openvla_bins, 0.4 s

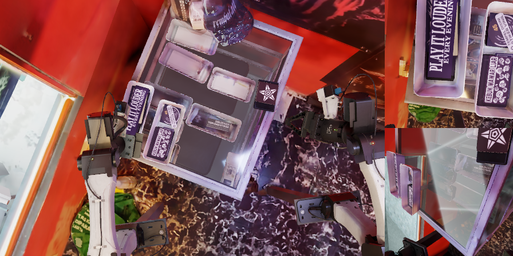R 290 -10 1126, -64 -15 76, 74 16 65, 87. L -195 23 1173, 10 -22 97, 98 19 -6, 87. Camera 1333, 0 -9 -100

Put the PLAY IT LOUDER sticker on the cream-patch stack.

done
